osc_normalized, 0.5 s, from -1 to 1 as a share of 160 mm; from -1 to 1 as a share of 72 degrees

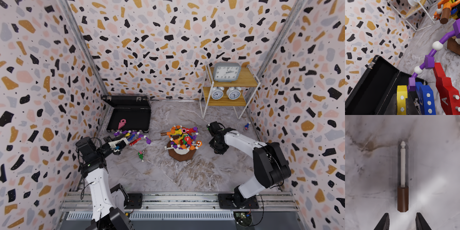R 281 -245 45, 17 -21 -96, -73 -68 2, 30. L 256 290 238, 78 -60 -17, -52 -47 -71, 11. Camera -129 62 879, 64 -2 -77, 0 -100 2

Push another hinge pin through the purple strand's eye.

[-0.020, -0.019, -0.095, -0.002, 0.008, 0.000, 0.35, 0.000, 0.000, 0.000, 0.000, 0.000, 0.000, 1.00]
